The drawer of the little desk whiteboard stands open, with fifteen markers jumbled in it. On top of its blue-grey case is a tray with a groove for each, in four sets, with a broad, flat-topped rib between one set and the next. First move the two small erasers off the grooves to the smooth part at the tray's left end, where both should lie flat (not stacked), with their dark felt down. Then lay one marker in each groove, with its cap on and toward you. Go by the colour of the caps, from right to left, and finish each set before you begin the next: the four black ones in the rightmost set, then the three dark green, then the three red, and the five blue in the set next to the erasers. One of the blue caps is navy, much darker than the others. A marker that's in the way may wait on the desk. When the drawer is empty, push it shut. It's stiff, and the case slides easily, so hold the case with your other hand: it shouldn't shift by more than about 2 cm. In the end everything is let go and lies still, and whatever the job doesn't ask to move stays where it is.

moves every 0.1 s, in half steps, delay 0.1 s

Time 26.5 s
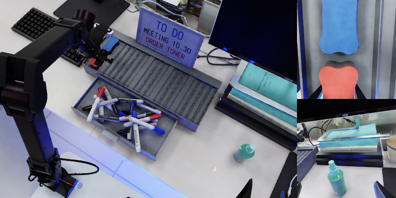C564 R578681273530508595593517469088 L454707387516595526585500448033

L500500500500500500511
hold
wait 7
L498472497
L495446491
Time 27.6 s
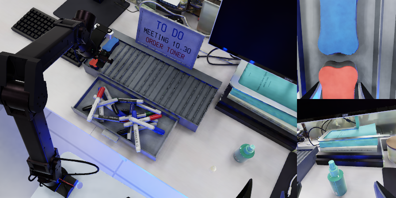C564 R578681273530508595593517469088 L454706387517595526585499448044

L488420466503500498500
L482410443507500496500
L480412422507500496500
L480420415508502493500
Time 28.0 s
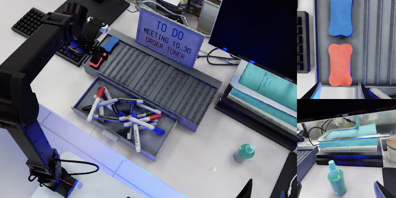C564 R578681273530508595593517469088 L452691381518593531586501448044

L480424410508502493500
L480424410508502493500
L481424412508502493500
L480426410508502493500
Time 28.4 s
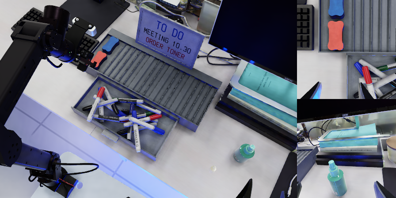C564 R578681273530508595593517469088 L448673363522589539586501448044

L481428412508502493500
L482430414506502494500
L483436425506502494500
L486444433503502494500
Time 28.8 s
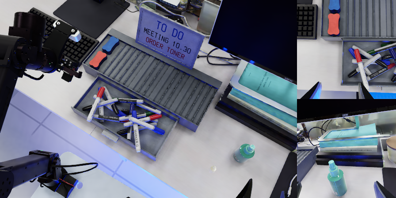C564 R578681273530508595593517469088 L444658348526585546586501449044

L491458446502502495500
L495468457503504496500
L498486476
L501496490
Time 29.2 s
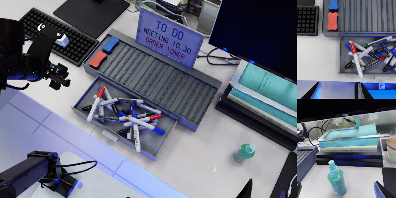C564 R578681273530508595593517469088 L442651340528583548586501448044

hold
hold
hold
L503508501497512499485
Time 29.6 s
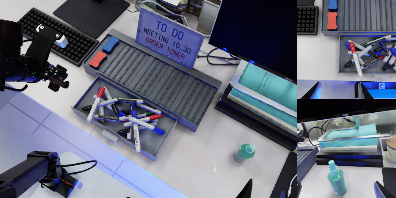C564 R578681273530508595593517469088 L442651340528583548585501448044

L505512502497522502485
L510518501497534502491
L513522502497542504500
L513526502497546504500
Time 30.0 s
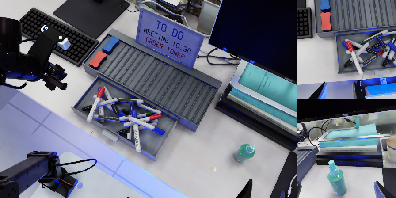C564 R578681273530508595593517469088 L443653341534584542577500437030

L512526500497548504500
L512526500497548504500
L512524500500550504500
L512524500500550504500
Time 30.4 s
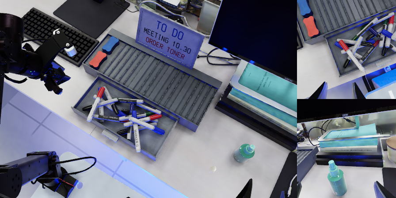C564 R578681273530508595593517469088 L444658342542586530556501417030

L513524499500548504500
L513522499502548503500
L513522499502548503500
L513522499502548503500
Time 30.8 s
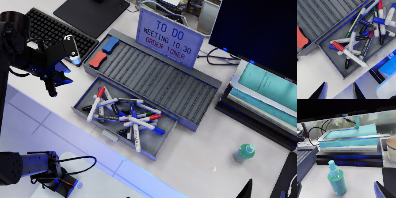C564 R578681273530508595593517469088 L446663343546588516527503404030

L512522498502548503500
L511522499502548503500
L511522499501548502500
L511522499502548503500
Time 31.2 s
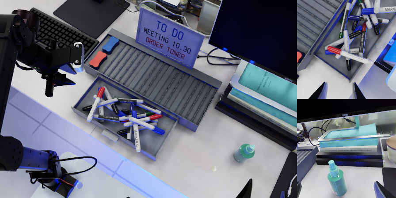C564 R578681273530508595593517469088 L447667344546589505502505400030

L510522497502548503500
L508524498502548503500
L505524497502548503500
L507524496501548506500
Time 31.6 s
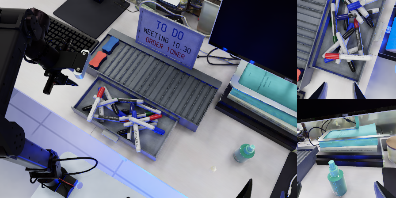C564 R578681273530508595593517469088 L450672345544589492469507405030

L507524496501546506500
L505524497499546507500
L503524498499546507500
L504524495499548507500
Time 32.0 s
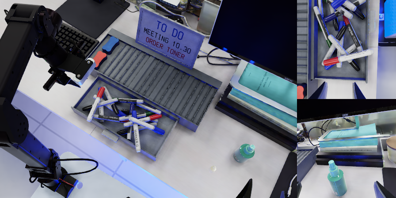C564 R578681273530508595593517469088 L451677346537591482443507418030

L504522495499546507500
L504522495499546507500
L503522496499546507500
L503524496499546507500
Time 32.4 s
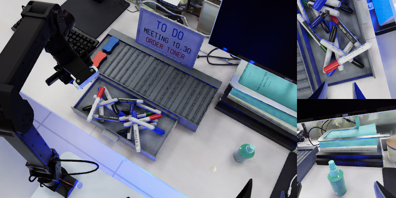C564 R578681273530508595593517469088 L453680346529592475424506435030

L503522496500546509500
L503522496500548509500
L503522496502548508500
L501524497501546506500
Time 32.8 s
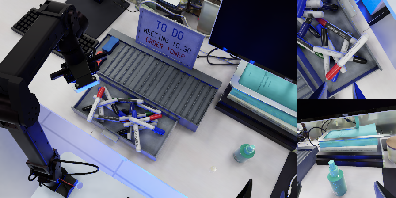C564 R578681273530508595593517469088 L454685347515594469407503463030

L502524499501546506500
L502524499501546506500
L503522501501548506500
L501522502501546506500
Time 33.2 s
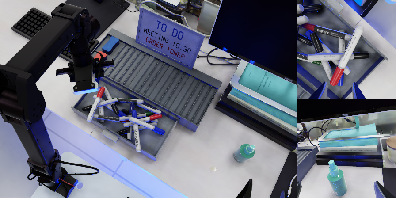C564 R578681273530508595593517469088 L456689348506595469401502487030

L500520500500540504500
L499514498499530503500
L498514497497528504500
L497514495497528504500
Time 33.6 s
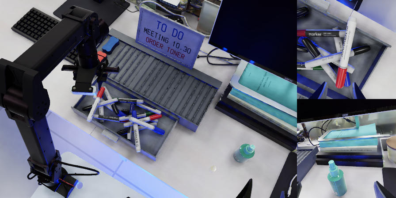C564 R578681273530508595593517469088 L457693349497595470401501512030

L497512495497524504500
L497510495496520505500
L495510496496518505500
L495506496497512504500
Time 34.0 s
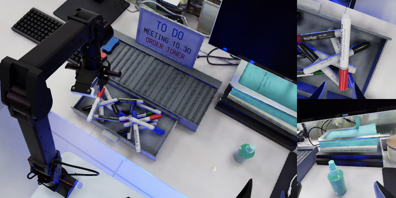C564 R578681273530508595593517469088 L457695349493595470403500525030

L494502494497506504500
L494500494
L493500492
L493500492
L493498492
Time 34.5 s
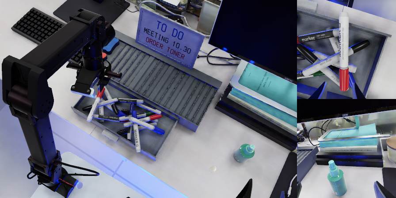C564 R578681273530508595593517469088 L457695349492595471404500527030

L495498491
L497500495
hold
hold
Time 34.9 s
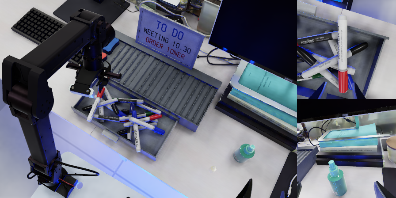C564 R578681273530508595593517469088 L457695348491595470404499527030

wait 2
L496520489497500499500
L493540479494500501500
L496550480
L498550485501500497500
L501540490
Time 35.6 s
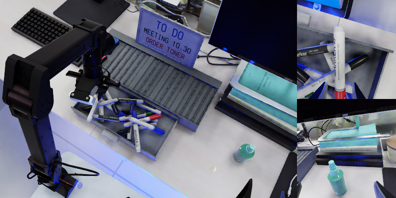C564 R578681273530508595593517469088 L455704343488593465404498528030

L504532495
L505522497
L503518498
L505508502503498498477
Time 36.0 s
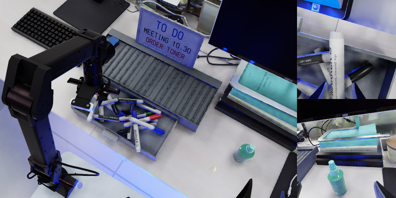C564 R578681273530508595593517469088 L454709342489593465404499528030

L506502503503500498477
L505498504502500499488
L502498503501498497493
L502498503502498499493
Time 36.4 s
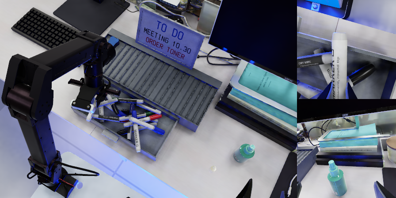C564 R578681273530508595593517469088 L455710342489593466404499529015

L503500501502498499493
L503482501
L501462502
L500430500502492499490
L496410497502486499490
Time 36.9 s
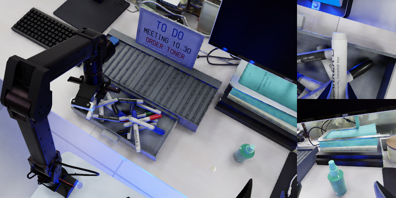C564 R578681273530508595593517469088 L455704343490594468404499528015

L494418497503476498490
L490436499503470498490
L495466498502480499490
L499486498500490500490
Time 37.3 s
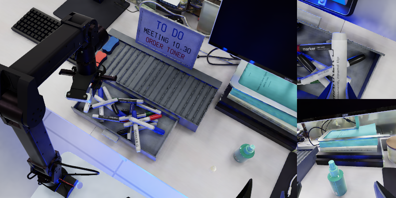C564 R578681273530508595593517469088 L454691343495595470401499514014

L501496497
hold
hold
L500500500499490498490
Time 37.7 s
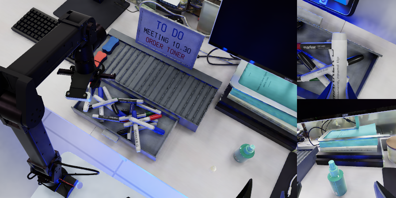C564 R578681273530508595593517469088 L454691343495595469401499513014

L497502504499480498490
L492504507502468499490
L491506509502460499490
L492506511502454499490
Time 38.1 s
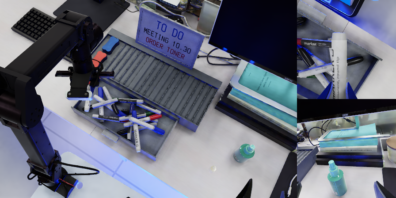C564 R578681273530508595593517469088 L453691344499595469400499500014

L493506513502454499490
L493506513502454499490
L493506513502454499490
L493506513502454499490
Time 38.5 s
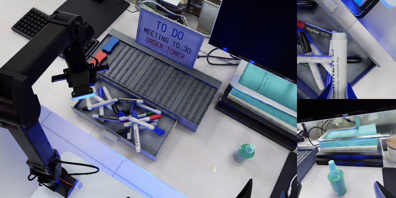C564 R578681273530508595593517469088 L451693346509595470405499468014

L493506513503454498490
L493506513503454498490
L493506513502454499490
L494506515502452499490
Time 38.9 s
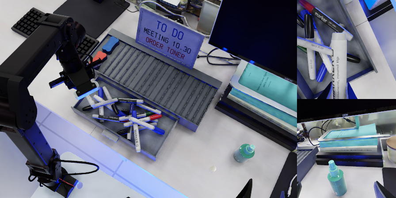C564 R578681273530508595593517469088 L449694348516595475418499443014

L493506516502452499490
L493504516503454498490
L494504515503454498490
L494504515503454498490
